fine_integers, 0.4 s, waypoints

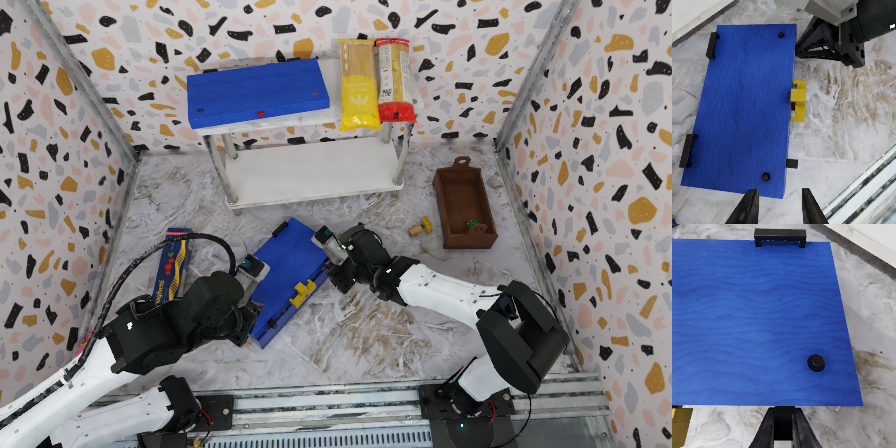R 299 -21 99, 48 52 -70, 74 -68 0, 12. L 159 131 227, 51 -39 -77, -60 -80 1, 29. Camera -121 -12 949, 53 -3 -85, -5 -100 0
29892,-2079,9871,-24209,-10657,-10085,1197,15898,13140,22684,26252,-8634,9454,2892

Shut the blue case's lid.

29859,-2126,8570,-24151,-10757,-10042,838,15902,13134,22698,26238,-8653,9445,2970
